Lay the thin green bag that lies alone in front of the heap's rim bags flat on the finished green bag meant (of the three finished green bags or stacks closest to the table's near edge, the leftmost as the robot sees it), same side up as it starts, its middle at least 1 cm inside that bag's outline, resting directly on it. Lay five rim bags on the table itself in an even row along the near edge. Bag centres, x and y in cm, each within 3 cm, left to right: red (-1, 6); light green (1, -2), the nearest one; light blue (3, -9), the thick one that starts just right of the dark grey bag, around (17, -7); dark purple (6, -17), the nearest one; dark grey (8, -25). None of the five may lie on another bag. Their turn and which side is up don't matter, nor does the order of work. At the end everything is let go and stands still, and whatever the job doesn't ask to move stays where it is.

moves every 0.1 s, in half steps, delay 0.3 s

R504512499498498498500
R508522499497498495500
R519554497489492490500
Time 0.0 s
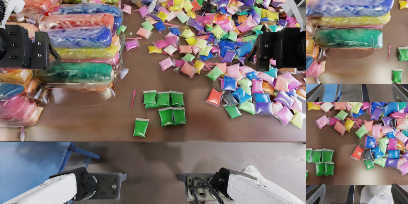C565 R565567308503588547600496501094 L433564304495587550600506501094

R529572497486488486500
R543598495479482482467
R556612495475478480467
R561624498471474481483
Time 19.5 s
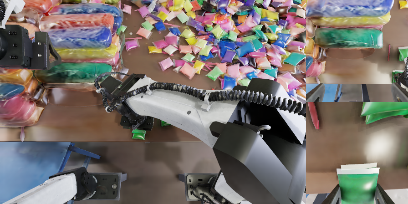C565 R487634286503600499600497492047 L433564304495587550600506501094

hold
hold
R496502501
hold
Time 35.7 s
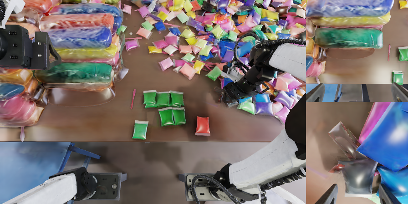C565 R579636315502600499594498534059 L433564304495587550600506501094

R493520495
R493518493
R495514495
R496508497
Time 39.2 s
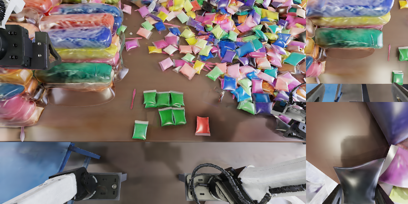C565 R625638282500600500563500578046 L433564304495587550600506501094

R508506499
R507508497
R507506497
R505506497500498502514
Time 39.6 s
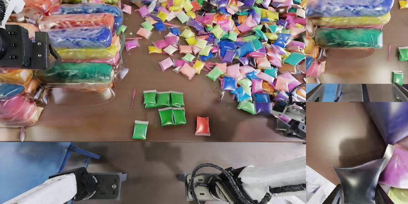C565 R626638283501600501562499578046 L433564304495587550600506501094

R505506497500498502511
R505506495500498502510
R505504495
R505500497
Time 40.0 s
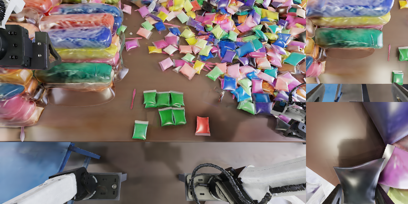C565 R627638283501600501562498578052 L433564304495587550600506501094

R504498499
R504498501
R504498501
R504498501
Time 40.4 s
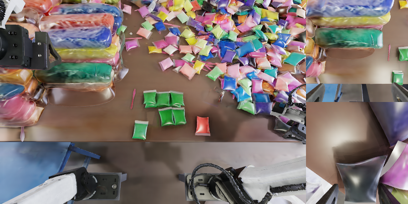C565 R627639282500600501561499579057 L433564304495587550600506501094

R504496503
R504496503
R504496503
hold
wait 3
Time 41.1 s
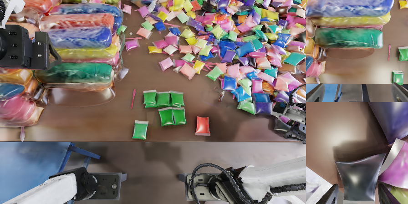C565 R627639282501600501561499579057 L433564304495587550600506501094

R498488500497500504500
R498474500495500507500
R494450497495500505500
R483434491495500505500
R451442504494506497500
R429444525496514489500
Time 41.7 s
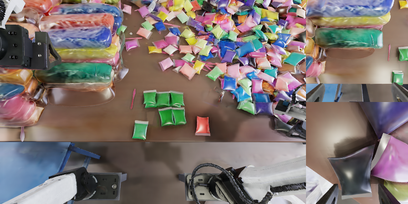C565 R630637284503600502561497579057 L433564304495587550600506501094

R397452558501526480511
R375464581504534478511
R371478592512546476506
R385482597519554473500
